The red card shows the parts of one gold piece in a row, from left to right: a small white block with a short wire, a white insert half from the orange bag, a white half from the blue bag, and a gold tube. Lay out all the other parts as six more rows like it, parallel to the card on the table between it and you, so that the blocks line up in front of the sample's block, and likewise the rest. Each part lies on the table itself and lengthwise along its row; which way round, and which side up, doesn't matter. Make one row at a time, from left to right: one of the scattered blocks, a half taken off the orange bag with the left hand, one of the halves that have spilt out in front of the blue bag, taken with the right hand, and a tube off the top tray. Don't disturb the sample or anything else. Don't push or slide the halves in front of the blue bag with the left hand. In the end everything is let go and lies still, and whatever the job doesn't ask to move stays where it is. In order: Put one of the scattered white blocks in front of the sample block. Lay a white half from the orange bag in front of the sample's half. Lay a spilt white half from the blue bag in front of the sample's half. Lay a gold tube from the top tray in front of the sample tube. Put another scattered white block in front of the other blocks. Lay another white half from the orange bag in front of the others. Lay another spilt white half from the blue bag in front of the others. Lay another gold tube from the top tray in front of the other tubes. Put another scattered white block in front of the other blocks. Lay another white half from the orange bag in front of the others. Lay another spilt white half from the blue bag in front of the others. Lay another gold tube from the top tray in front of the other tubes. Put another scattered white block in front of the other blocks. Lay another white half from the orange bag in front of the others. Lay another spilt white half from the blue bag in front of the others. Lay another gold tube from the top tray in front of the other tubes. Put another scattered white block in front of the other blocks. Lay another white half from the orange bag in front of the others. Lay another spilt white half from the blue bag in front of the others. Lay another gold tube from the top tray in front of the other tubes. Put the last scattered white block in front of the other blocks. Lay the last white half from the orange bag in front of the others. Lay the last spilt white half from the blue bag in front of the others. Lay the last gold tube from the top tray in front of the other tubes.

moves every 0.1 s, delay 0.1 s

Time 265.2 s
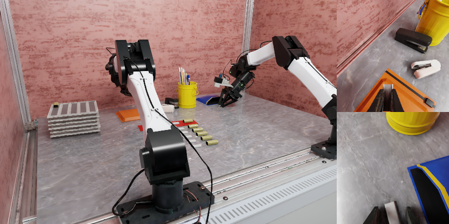C519 R565588538436577491485500599037 L473571515540557571587500451013

R500500500500501501471 L506479486500504500500
R500500500500501500485 L506477486500504500500
R500501501 L509470478502506502500
R500502501 L511466470505508503500
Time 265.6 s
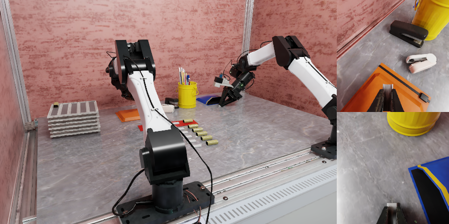C519 R565588537435576490486501599013 L475574511544560567586495449013

R500501501 L513477462505509503500
R500500501501500499504 L512485465507509503500
L506487478508507503500
R500492501 L506490479508507504500
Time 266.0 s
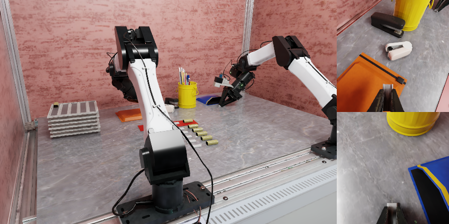C519 R565588537435576490486501599013 L480575499549561562582492443013

R500484501 L508490476509508504500
R500484501 L506485480509506504500
R500474502 L507481479509507503500
R499464501 L507481477510508504500
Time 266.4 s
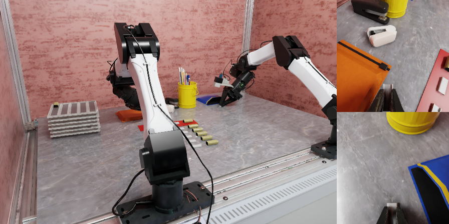C519 R566588537437577490486501599013 L484580490553561559578492438013

R497459502 L511482468508509503500
R497459500 L513483464507510503500
R498464499 L513481464508510503500
R498469498 L514482464508510503500
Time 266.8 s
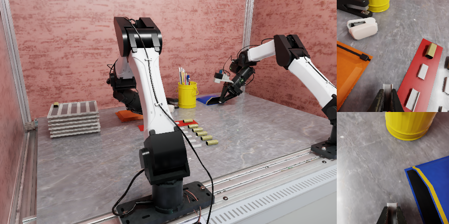C519 R566582538437577490486501599013 L488580479557560556573493432013

R498473499 L514483463507510502500
R498475500502500502500 L514485463507510502500
R497476501503500502500 L514487462506510502500
R497476502503500503500 L515488460505510501500
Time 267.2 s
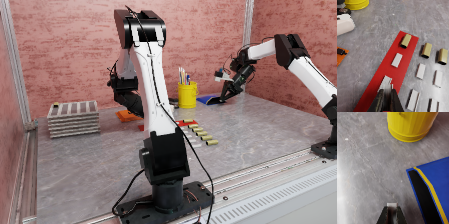C519 R566581537438578489486503599013 L494580465562559552566496425013

R497476502503500503500 L516489459504511501500
R497477502503500503500 L517490458504511501500
R497479502503500503500 L517491456503510500500
R497484501502500502500 L518491455503510500500
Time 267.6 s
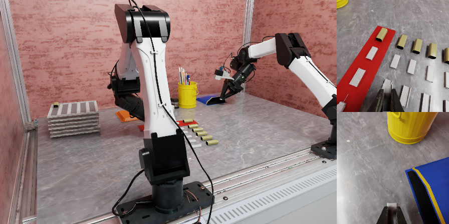C519 R566578537437577491486501599013 L498580455566559548560498420013

R497492500 L518492454502510500500
R498499499 L519492454502510500500
R498503498 L514492467502508500500
R499504498 L514493466502508499500
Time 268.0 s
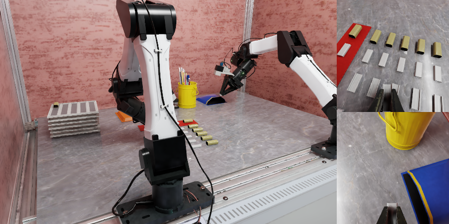C519 R566574538436577493487498599013 L504580442569559542553499415013

R499504499 L515494464502508499500
R499504499 L513494467501506499500
R499505499 L515494465500507499500
R500505500 L516494463501508499500
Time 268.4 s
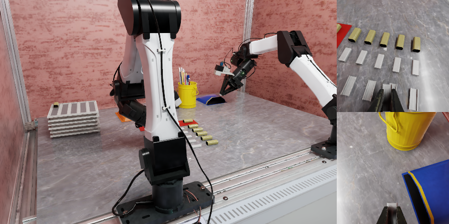C519 R565574538436576492487499599013 L507580433571559539548500412013

R500505500 L514495468500506498500
R500505500 L515497464500507498500
R500505500 L515498464500507498500
R500504500 L513497468500506498500
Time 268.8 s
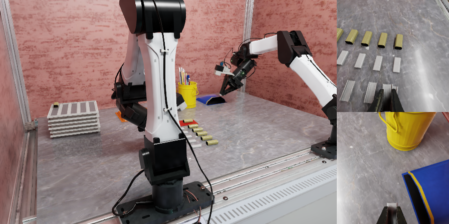C519 R565574538436576492487499599013 L511581424573559534542501409013

R500504500 L512499470500506498500
R500504500 L510501474500506498500
R501504500 L511503474499506498500
R500504500 L509504480499505498500
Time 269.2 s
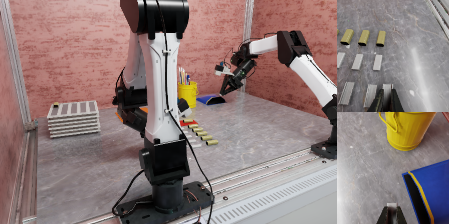C519 R565574538436576492487499599013 L514583416575558530537501407013

R500504500 L506505486499504498500
R500504500 L505507490499503498500
L503507494499503498500
L501506497
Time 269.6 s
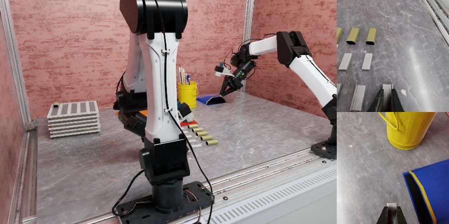C519 R565575538436577491487500599013 L515586413576558528534501406013

L500504500
L498502503
L497500504
L497500503
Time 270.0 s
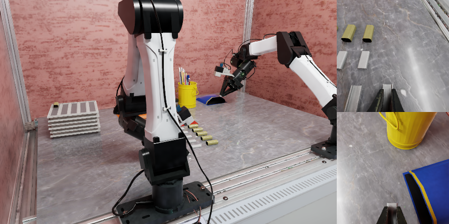C519 R565575538436577491487500599013 L516588413578557527533500405013

L498500501
L498500499
L498500499
L498499499
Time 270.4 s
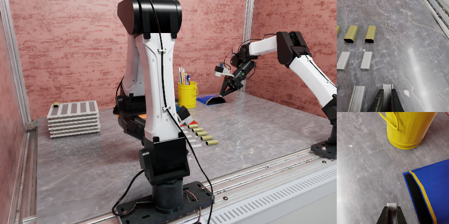C519 R565575538436577491487500599013 L515588414578557527533501405013

L498500499
L498500499
L499500497
L500500496
L501500496
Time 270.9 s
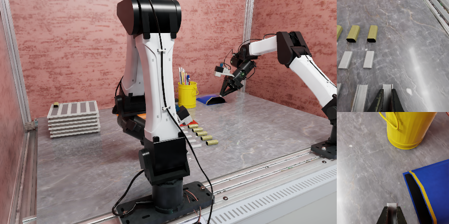C519 R565575538436577491487500599013 L515588415578557527532501405013

L501500497
hold
hold
hold
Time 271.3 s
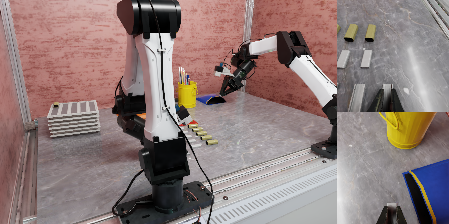C519 R565575538436577491487500599013 L515588414578557526532500405013

hold
hold
R497491493500499500500 L500499500500499500521
R494482485 L500498500500499500521
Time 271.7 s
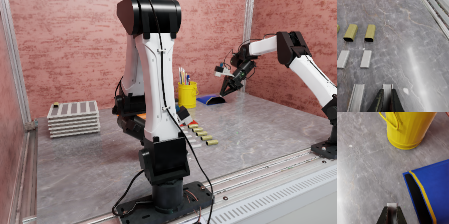C519 R565575538436577491487500599013 L515588414578557526532500405016

R492481476500498500500 L500486500500499500514
R489480467 L500475501
R485483464503498501500 L494464503500496500500
R484488466504498502500 L488460505500492500500
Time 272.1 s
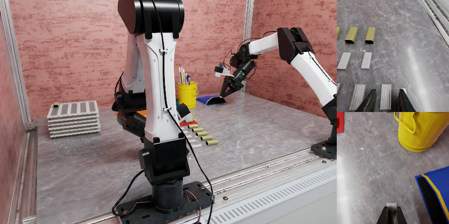C519 R564574530438577487485504599013 L515584414577558527532501405033

R485494469505499502500 L478466505498487500500
R486499471505500502500 L471472505497485499500
R486500471504500502500 L466479506496484499500
R485497472505500502500 L464482508497484499500
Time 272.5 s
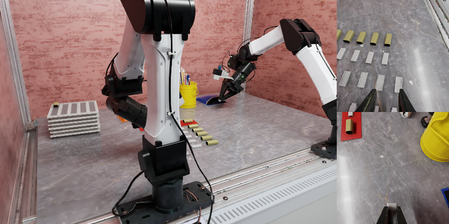C519 R560576517438577485482505598013 L506574417572559537544502410033

R485494473506500502500 L464484509498485500500
R486493471505500502500 L463485510498485500500
R486492472505500501500 L462486511499485500500
R487491472505500501500 L461488511498484500500
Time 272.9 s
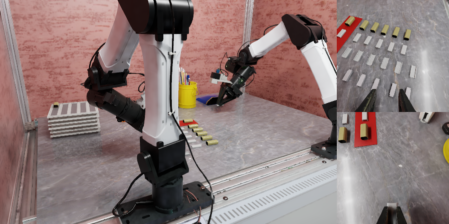C519 R556577506437576484480505598013 L494570419564561548559502419033

R488492471505500501500 L460490511498484499500
R489492470505501501500 L460492512498484499500
R488493470505501501500 L459492513498484499500
R488493471505501501500 L459492514499484499500
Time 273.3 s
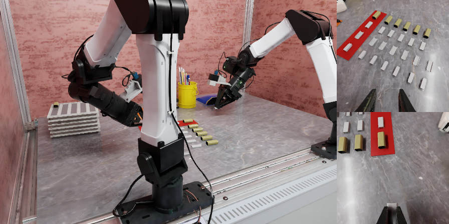C519 R552577494437576483478504597013 L481566422554562557572501430033

R488493471504501501500 L457492517499483500500
R488493471504501500500 L455492518500483500500
R490494474504502500500 L454491520500484501500
R491494477504502501500 L452491522500485501500
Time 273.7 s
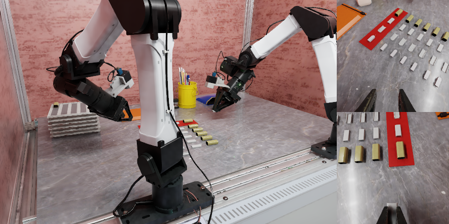C519 R547577482438576481476504597013 L467564426543564564583499444033

R493494481504502501500 L454491522501487501500
R493494483504502501500 L454491522501488501500
R492494482504502501500 L454491522501488501500
R493495481504502501500 L456491522501488501500
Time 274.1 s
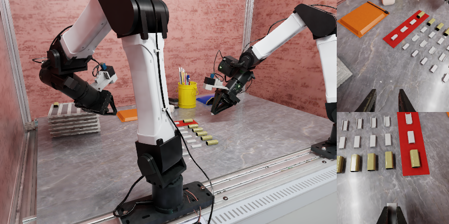C519 R545577475438576481475504597013 L455562431536565567589499454033

R492495477504502501500 L456491523501486501500
R491495474504502502500 L457491524501484502500
R489494471504501502500 L455491526501483502500
R488493470504501502500 L454490528501482502500
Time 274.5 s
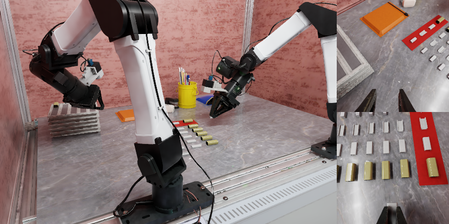C519 R542577466439577480474504596013 L444559437527566570594498465033

R487493472504502502500 L453490530501482502500
R488494472504502502500 L454489530501482502500
R488494472504503502500 L454489531501482502500
R488494472504503503500 L455489533501482502500
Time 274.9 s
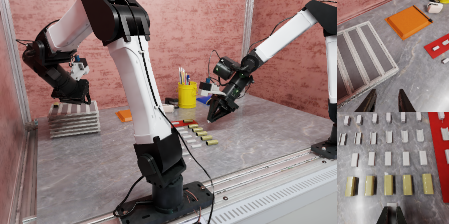C519 R538577454440577479471504596013 L431557443514568572598498482033

R487493472504503503500 L456489535501482502500
R487493472504503503500 L456490535501482502500
R486493473504503504500 L456490535502481502500
R486494473504503504500 L455491535502481503500
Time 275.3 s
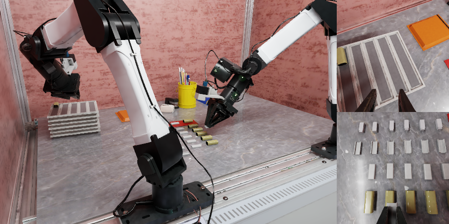C519 R535577442441578478469504595013 L419555451502570571600498499033

R490493485504504504500 L467493527502486503500
R490493485503504504500 L466494528502487503500
R489495483503504504500 L464495529502486502500
R490495486503503504500 L469496526502488502500
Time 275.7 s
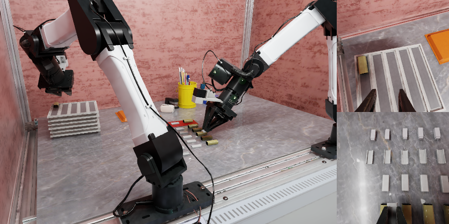C519 R532577434441578478469503595013 L409554458491571570599499514033

R489498481503502504500 L470502526502487501505
R488501481503503503500 L470506526501486501505
R490502486503503503500 L473504524502489502500
R489507484503503502500 L476510522501489501500
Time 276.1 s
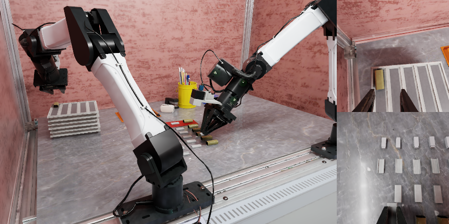C519 R529577426441577477468503595013 L400554465482571568597500525037

R488510487503503503500 L479514519501488501500
R489508491503503503500 L481510517502490502500
R490509491503502504500 L487513514502492502500
R490509495503503504500 L489510512503494503500
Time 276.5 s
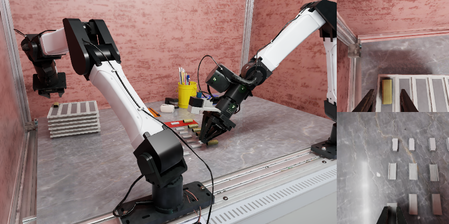C519 R528580420442578477467503594013 L395560468478574564594499535037

R491509497503503504500 L490506512504495504500
R494512499502502503500 L491509512504497504500
R496511502502502503500 L493511512504498503500
R497511503502502503500 L494510512504499504500
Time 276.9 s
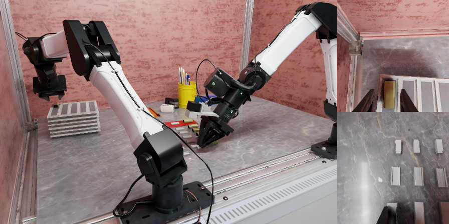C519 R526583417441578477467502594013 L394562468475574562592499539037

R500510503502502503500 L496509510504500504500
R501509504502502503500 L497508506504500503500
R502508505502502503500 L498503505504500504500
R501507506502503503500 L498496504505500505500
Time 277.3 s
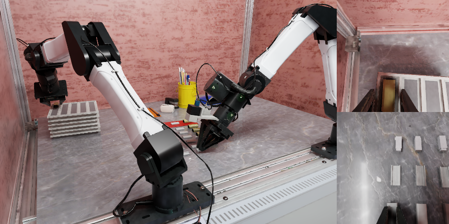C519 R526586417441577477467502594013 L395567467476575561592498539037

R501506506502502503500 L497493505506500505500
R500504505502502502500 L497493505505500504500
R499503505502502502500 L497493506504500503500
R499502504502502502500 L498493506504500503500
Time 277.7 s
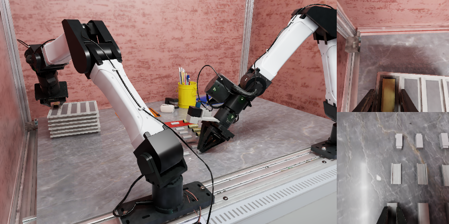C519 R526587417440577477467502594013 L395567467474574562592499539037

R499502504502502502500 L498493506504500503500
R499502504502502502500 L497493506504500503500
R500502504502502502500 L497493505503500503500
R501502504 L497493505503500503500
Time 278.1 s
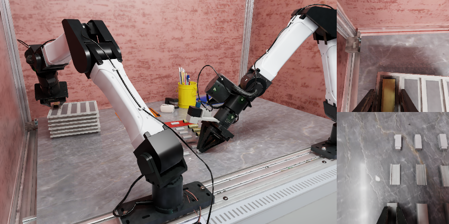C519 R526587418439577478468501595013 L395567467474573563592499539037

R500501503 L497494504503500503500
L498494503502500502500
L498494502
L499494501
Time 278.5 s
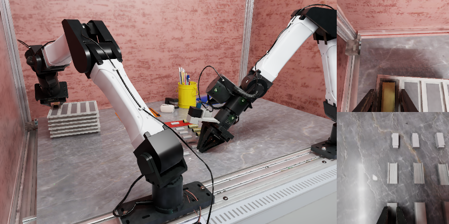C519 R526587419438576480469500595013 L395567468473572565592499539037

L499495501
L499495501
L499495501
L499495501
L499495501
L499495501
L500496501
L501498500
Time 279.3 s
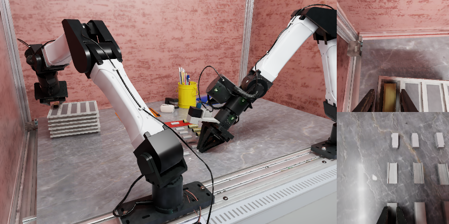C519 R526587419438576480469500595013 L394566468472571565592500539037

hold
hold
R500499499500500500519 L503500500500500500472
R500498499500500500519 L504500501500500500472
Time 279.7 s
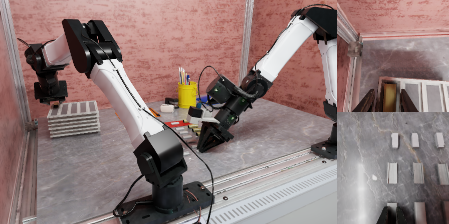C519 R526587419438576480469500595016 L394566469472571565592500539031

R500491500500500500513 L504501501500500500484
R500485500 L503502500500500500494
R502477501 L502503499499500500494
R503469501 L501503498499499500494
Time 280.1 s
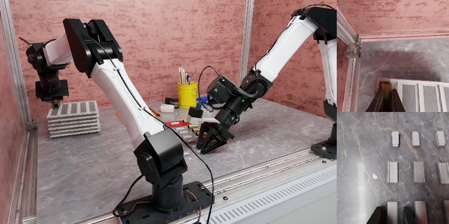C519 R527588419439577480469500595031 L395565469472571565592500539015

R503462502 L501495498499499500504
R503461503 L502487498
R502466503 L502480499
R502473504 L501476499
